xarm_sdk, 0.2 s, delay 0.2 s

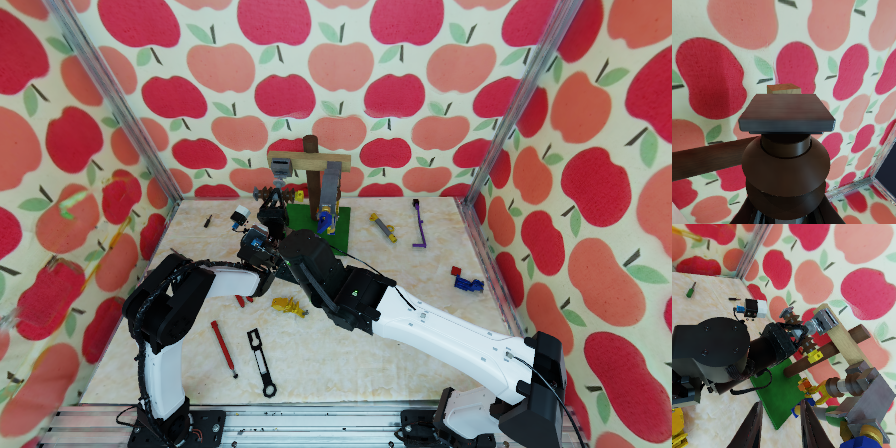R 297 48 330, 82 46 -33, 56 -56 61, 29. L 502 107 256, 95 -6 32, -32 2 95, 28. Camera -59 -56 798, 65 0 -76, 0 -100 0
right.set_servo_cartesian([297.1, 47.7, 330.4, 118.4, -46.5, 98.1])
right.set_gripper_position(255)
left.set_servo_cartesian([502.0, 106.6, 255.9, 71.3, 0.1, 86.3])
left.set_gripper_position(253)

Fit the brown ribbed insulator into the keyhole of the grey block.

right.set_servo_cartesian([297.4, 47.6, 330.5, 118.4, -46.5, 98.1])
right.set_gripper_position(252)
left.set_servo_cartesian([505.4, 104.4, 261.6, 71.0, 0.4, 85.5])
left.set_gripper_position(0)
